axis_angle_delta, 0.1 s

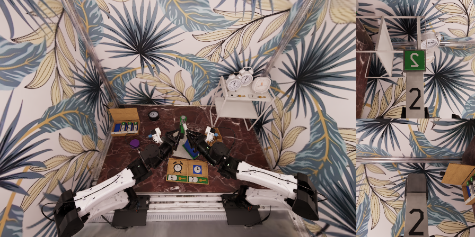R 263 -2 315, 78 63 0, 0 0 -100, 20. L 254 48 317, 78 -62 0, 0 0 100, 56. Camera -94 68 887, 62 -3 -79, -1 -100 3

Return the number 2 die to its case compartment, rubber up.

right position: 0.1 -0.1 0.1; rotation: -0.79 -0.57 -0.23 0.3; gripper: 0.5
left position: 0.0 0.0 0.0; gripper: 5.6
